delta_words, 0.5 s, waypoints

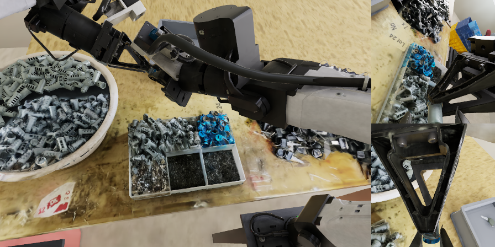R -44 325 305, -72 47 51, 40 -31 86, 16. L -72 319 316, 87 46 -18, 27 -75 -61, 41. Camera 523, 5 87 50, 100 -6 0

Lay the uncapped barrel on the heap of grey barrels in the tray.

R right 1 up 1 tipaway 0 close 16 L left 1 up 1 tipaway 0 close 41
